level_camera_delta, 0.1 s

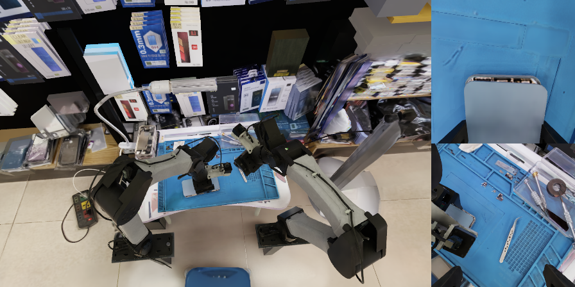R 84 751 396, -40 83 40, 71 1 70, 81. L -55 895 357, 20 98 4, 24 -1 -97, 66. Camera 920, -2 86 51, 100 2 0

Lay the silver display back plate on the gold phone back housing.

R500500500500500500501 L500500500500500500492
